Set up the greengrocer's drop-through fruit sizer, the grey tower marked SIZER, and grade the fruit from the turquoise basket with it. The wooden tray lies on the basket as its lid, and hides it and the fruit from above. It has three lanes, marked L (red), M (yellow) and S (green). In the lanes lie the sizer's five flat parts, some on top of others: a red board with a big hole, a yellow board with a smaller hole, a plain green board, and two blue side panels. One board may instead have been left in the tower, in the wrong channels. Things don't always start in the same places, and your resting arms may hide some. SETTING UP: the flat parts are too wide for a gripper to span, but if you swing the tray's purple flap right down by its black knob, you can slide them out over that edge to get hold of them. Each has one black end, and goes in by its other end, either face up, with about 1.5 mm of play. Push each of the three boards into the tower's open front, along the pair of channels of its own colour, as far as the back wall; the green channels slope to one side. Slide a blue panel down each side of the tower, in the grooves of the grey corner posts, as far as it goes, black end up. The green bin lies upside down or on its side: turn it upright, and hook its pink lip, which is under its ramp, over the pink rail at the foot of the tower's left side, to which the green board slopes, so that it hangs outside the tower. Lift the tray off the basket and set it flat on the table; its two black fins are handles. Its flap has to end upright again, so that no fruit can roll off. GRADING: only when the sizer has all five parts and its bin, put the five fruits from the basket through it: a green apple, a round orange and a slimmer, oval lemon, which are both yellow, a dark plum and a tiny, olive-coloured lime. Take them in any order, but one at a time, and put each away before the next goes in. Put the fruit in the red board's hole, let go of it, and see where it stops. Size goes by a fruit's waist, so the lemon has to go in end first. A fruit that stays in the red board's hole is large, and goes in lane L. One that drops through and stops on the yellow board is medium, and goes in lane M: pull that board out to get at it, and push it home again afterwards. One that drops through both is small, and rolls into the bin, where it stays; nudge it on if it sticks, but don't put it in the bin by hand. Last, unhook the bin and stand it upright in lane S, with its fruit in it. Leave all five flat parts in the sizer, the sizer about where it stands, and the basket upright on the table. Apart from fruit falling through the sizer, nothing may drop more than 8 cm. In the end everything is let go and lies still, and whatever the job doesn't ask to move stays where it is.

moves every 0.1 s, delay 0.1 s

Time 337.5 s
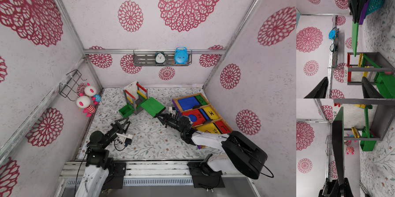C550 R518653339415506552507600500006 L476641323566499575500600501060

R495541498510502483495
R496531498510502486495
R495528505513502488495
R493524511516502490495
R492519513516501492495
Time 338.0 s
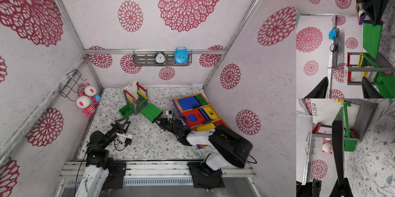C550 R515671338418521553528596505006 L476641323566499575500600501060

R491510515516500499495
R492496516516498505495
R494491516515498509495
R495489511513497509495
R497485510512497509495
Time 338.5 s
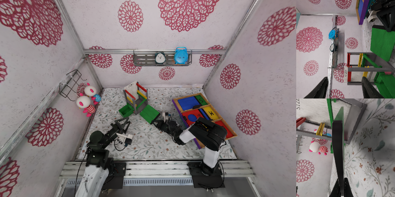C550 R512684342419524554535593512006 L476641323566499575500600501060

R497484508512497509495
R497485507511497508495
R499488506509497507495
R499489505508497506495
R500489505508497506495
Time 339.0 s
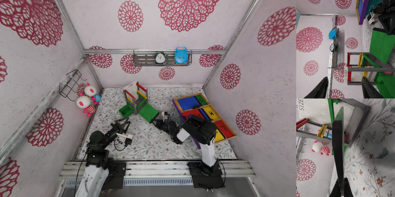C550 R511686346417517554530594517006 L476641323566499575500600501060

R500489503508498506495
R501488501507498505495
R502487500506498504495
R502485500506499504495
R502486500505499504495
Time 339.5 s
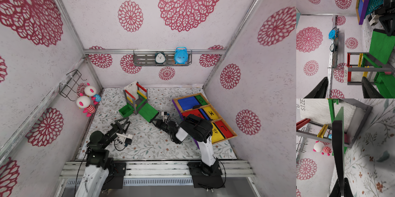C550 R510687346416514553528594520006 L476641323566499575500600501060

R502486501505499504495
R502488500505499503495
R502492500503499502495
R501496499
R501499498
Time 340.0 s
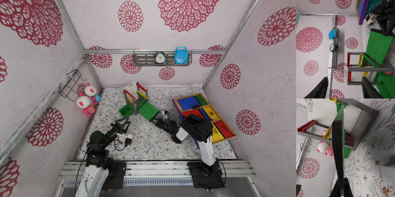C550 R510683347416509553525594524006 L476641323566499575500600501060

hold
hold
hold
hold
hold
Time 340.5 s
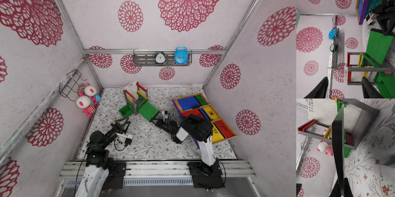C550 R511683347415509552525594524006 L476641323566499575500600501060

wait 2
R498498503501501500495
R497498506
R495498508502501499495
R494498510
R495500509
R497504506
R498507504
R499507504
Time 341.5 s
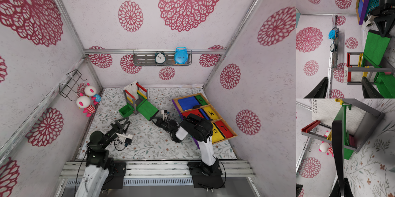C550 R509681348415506553524593527006 L476641323566500575500600501060

R499507504
R499507504
R499507503
R499507502
R500506501
R500505501
R500503500
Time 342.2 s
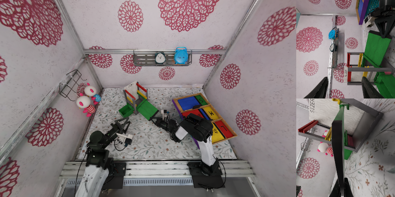C550 R509682349415508553525593526006 L476641323566500575500600501060

hold
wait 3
R499499502
R498500503
R497500504
R496501504
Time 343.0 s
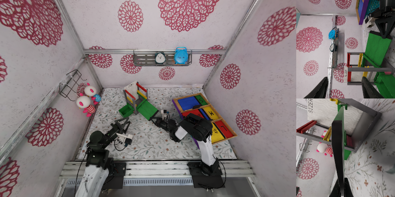C550 R509683349416509553526593526006 L476641323566500575500600501060

R496501505
R495501506
R494501506
R494500506
R493500508
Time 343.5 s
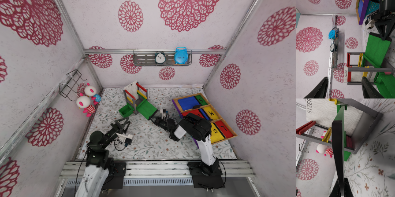C550 R507683351416508553525593526006 L476641323566500575500600501060

R492500508
R493500507
R493500507
R492500507
R492500507
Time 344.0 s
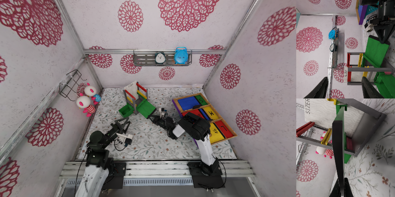C550 R505683354415508553525593526006 L476641323566500575500600501060

R492500507
R494500506
R494500506
R493500506
R493500507
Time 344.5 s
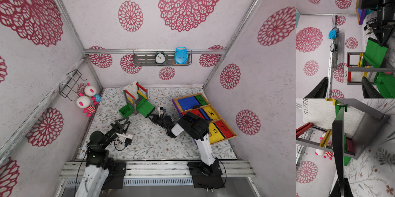C550 R502683356415508553525593526006 L476641323566500575500600501060

R492500507
R492500507
R492500507
R492500507
R493500506
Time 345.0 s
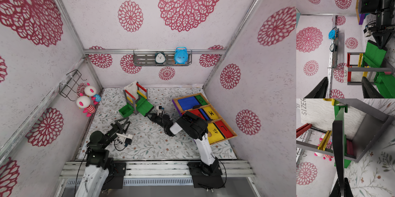C550 R500683359415508553525593526006 L476641323566500575500600501060

R493500506
R493500506
R493500507
R492499507
R492500507
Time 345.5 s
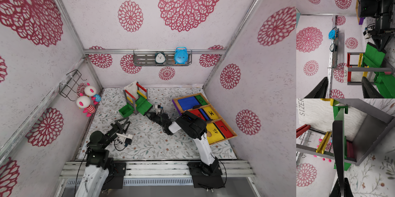C550 R497683361415509553525593526006 L476641323566500575500600501060

R492500507
R492500507
R493500506
R493500506
R493499506
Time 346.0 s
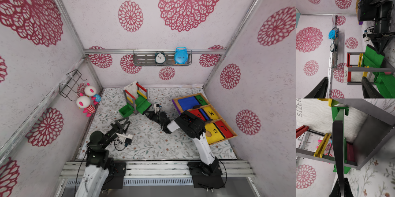C550 R495683364415509553525593525006 L476641323566500575500600501060

R492499507
R492499507
R492499507
R492499507
R492499507
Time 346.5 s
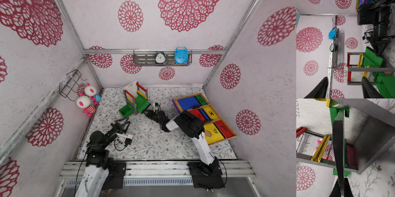C550 R492683366415509553526593525006 L476641323566500575500600501060

R493499506
R493498506
R493498506
R492498507
R491498507
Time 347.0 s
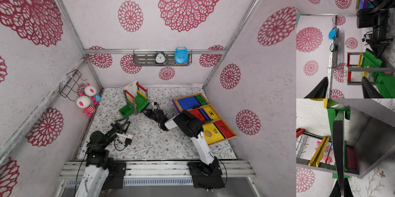C550 R490683369415509553526593525006 L476641323566500575500600501060

R491498507
R491498507
R492498507
R492497506
R495498503
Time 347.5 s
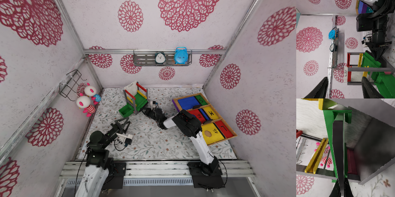C550 R487683371416509553526593525006 L476641323566500575500600501060

R496498502
R497498501
R497498501
R497498501
R497498501
R498498501
R499498501
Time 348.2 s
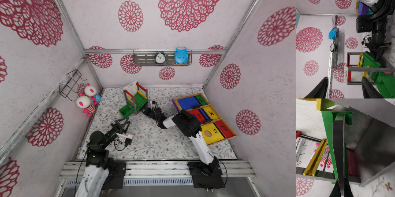C550 R487683372416509553526593525006 L476641323566500575500600501060

R499498501
R499498501
R499498501
R500498502501501501540
R500498502501501501540
R500499500500500500540
R501505497499499499516
R501507496498499499509
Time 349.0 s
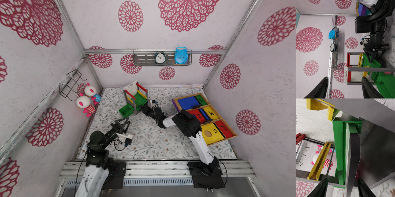C550 R486681374416507555525593527055 L476641323566500575500600501060

R501507496
R501507496
R502507496
R501505497
R500503498
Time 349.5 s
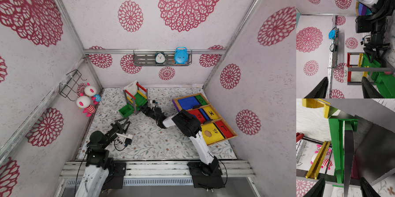C550 R487682373417508554526593526060 L476641323566500575500600501060

hold
R500489498501499501500
R501478497502499503500
R508479490502499502500
R513477484503499503500
R518472479504499504500 L510502500495501498500
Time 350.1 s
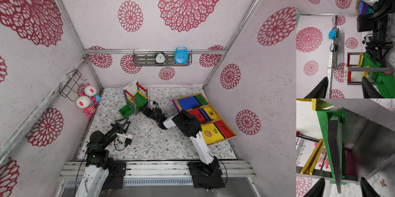C550 R488684372417511554528593524060 L476641323566500575500600501060

R519466478506499506500 L520504501490501496500
R523457479506500505500 L530505503485502493500
R527450481505501504500 L530503506481499492500
R524448487505502504500 L521498509484496492500
R526444493503503503500 L519494509485494491500
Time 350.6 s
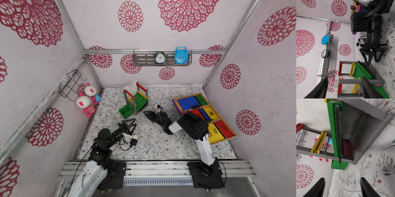C550 R497685361417515553530593521060 L486646322571507570502599487060

R527449496501504500500 L520494509485495491500
R532455494497504497500 L524493508485496490500
R523467497498503497500 L516489507490496491500
R523472495496503496500 L516486507491496490500
R525477493494503494500 L520485506490497490500
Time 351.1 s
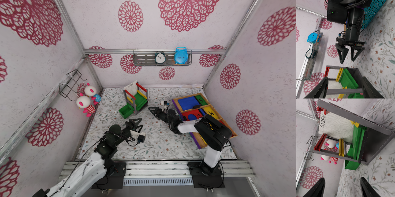C550 R508665358419512557529593522060 L496650323571520567507594465060

R532473490493504493500 L527483506489499488500
R524474494496503495500 L521484505492499490500
R525474493496503495500 L520486505491498490500
R528482491494503493500 L523484504490499489500
R534477489493504492500 L531483504488500488500
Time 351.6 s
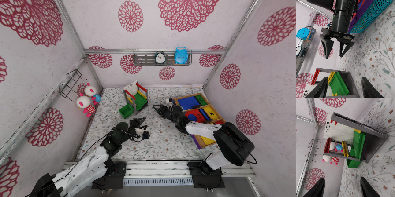C550 R517655356422520560535593515060 L504653325571527565513585450060

R527477491496503494500 L523484504492499490500
R527478489496503494500 L523485503491499489500
R530481489494503493500 L525485503490499489500
R537475488493504492500 L532486504488500488500
R528472491497503495500 L524484504491500489500
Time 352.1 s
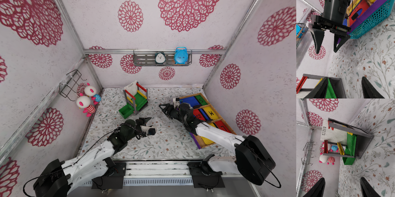C550 R527651353427530561542591506060 L512654326573532560518577438060

R528473489497503495460 L524485504491500489500
R532482486495503493460 L527485503489500489500
R541482484493504492460 L534486503487502488500
R531480487496503494480 L527485501491502490500
R531481484496502494495 L527486500490502489500
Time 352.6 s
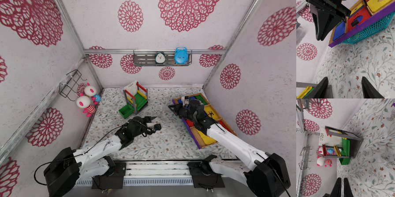C550 R542643350434539565549587496003 L522655328576536555524563426060

R533487482494502493500 L530487499488502489500
R543488481493504492500 L537488500486503488500
R532486483496503494500 L529487499490502490500
R530488481496502494500 L528487499489502490500
R533492479495502493500 L530487499488503489500
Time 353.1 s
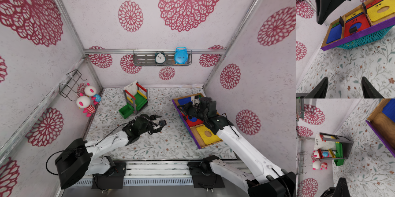C550 R555640347442549565554583486000 L531656329579538549527549417060

R542493479494503492500 L536489500486503488500
R531490482497502494500 L528490498489503490500
R528491479496500494500 L529489497489503490500
R531495477495500494500 L532488498488503490500
R539495476495502493500 L538488499486503489500
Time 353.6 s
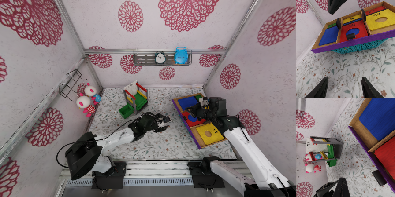C550 R569641343450559564559577476000 L539657330582539542530533411060

R528493480497501494500 L530489498489503490500
R525493478497500494500 L528490497488503490500
R528493477496500493500 L531489497487503490500
R538495476495502493500 L537489499486504489500
R527494480496500494500 L530489497489504491500
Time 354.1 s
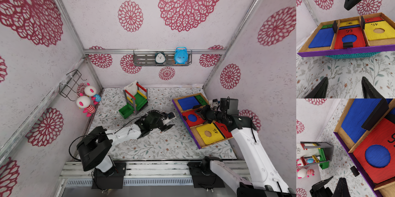C550 R584641339460567563563570466000 L549658331585539535531516406060

R524498479495499494500 L530492502491503492500
R526499479494499494500 L534494507492503492500
R535499477493502493500 L541496513492503492500
R524496481495500495500 L532496508495503494500
R522497480495499495500 L520492501497502495500
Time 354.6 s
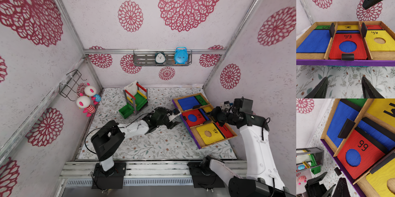C550 R599642335470574560565562456000 L560661335588538529531502405060

R525498479494500494500 L511488496499502495500
R534498478494502493500 L510486495500502495500
R524497481495500494500 L510487496501503496500
R524498480494500494500 L509488496501503496500
R527498479493501493500 L508489497501502497500
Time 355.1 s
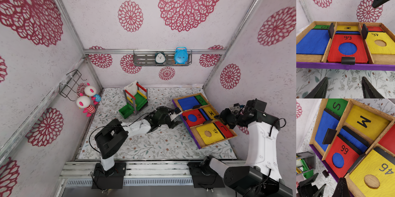C550 R612644330477580556567554449000 L562660336589537528530500405060

R533498479493503492500 L505494498
R525498481494502493500 L503499499
R519498482495500494500
R516496484495500495500
R517496485495501495500
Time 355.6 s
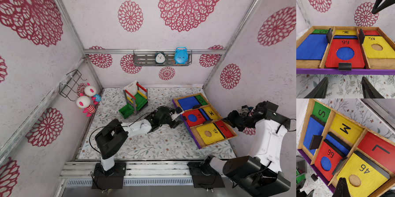C550 R624645326485585551568546443000 L564658335590534527529500404060

R514495487496501496500
R510496487496500497500
R507495488497500497500
R505495489497500497500
R505494489497501498500
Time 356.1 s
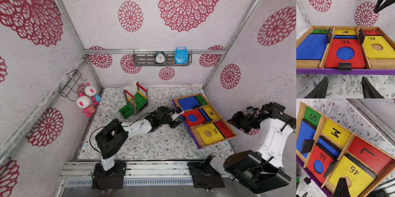C550 R630646324490587548569541440000 L564658335590534527529500404060

R505494489497501498500
R506494490497501498500
R502495491
R499494492
R497494492
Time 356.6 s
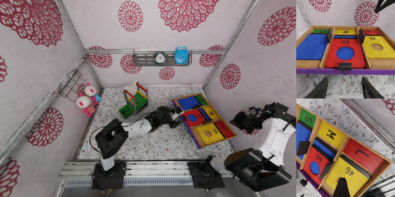C550 R633646323492588547569539439000 L564658335590534527529500404060

R497493492
R497493493
R497493493
R497494494
R497497495
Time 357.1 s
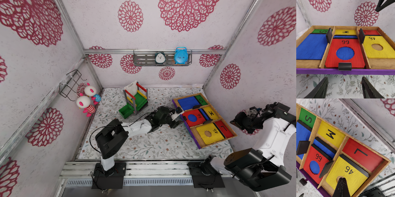C550 R633645322492589546569538438000 L564658335590534527529500404060

R497498497
R498498498
R499497499
R500498500
hold
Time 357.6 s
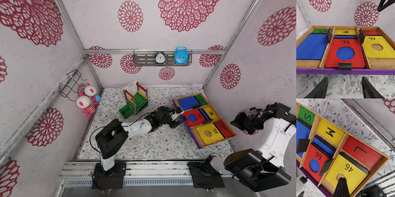C550 R633645321492589545569537438000 L564658335590534527529500404059

hold
hold
L507503502
L513505504
L516507504
L510506502
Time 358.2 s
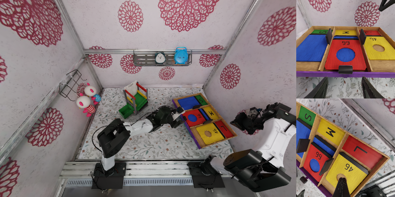C550 R633644321492589545569537438000 L566659336590534527529500404059

L508504502
L507502503
L509501503
L509503502
L508503502
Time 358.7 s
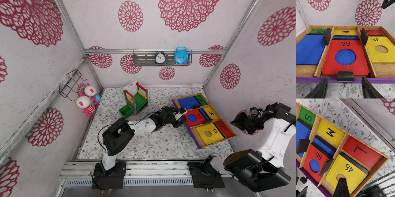C550 R633644321492589545569537438000 L570661337590535527529500404059

L508503502
L506502502
L504501501
L502500501
hold
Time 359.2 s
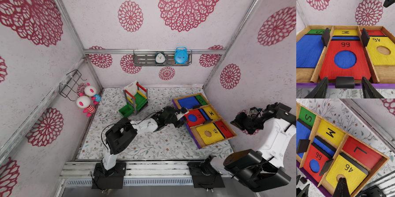C550 R633644321493589545569537438000 L573662338590535527529500404059

hold
hold
hold
L500501500500500500465
L500500500500500500465
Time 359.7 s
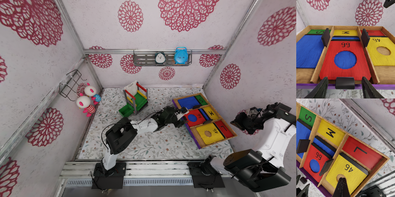C550 R633644321493589545569537438000 L573662338590535527529500404051

L500500500500500500481
L500500500500500500494
L500500500500500500494
L500500500500500500494
L500500501500500500504
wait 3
L494500499501500499500
L487500498
L484496496502501498500
L482492494503501497500
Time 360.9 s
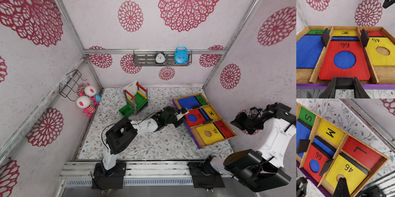C550 R633644321493589545569537438000 L573662337590533527528500404031

L480493494502502499500
L481495494
L481496494
L481497494502502499500
L482498494
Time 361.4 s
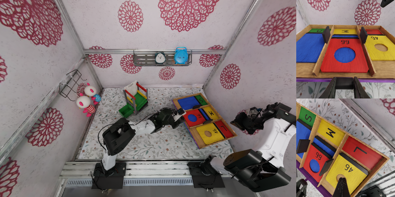C550 R633644321493589545569537438000 L568663336591533527528500404031

L482499494502502499500
L481501494502502499500
L479504493
L481515494501502501500
L484524494500502502500
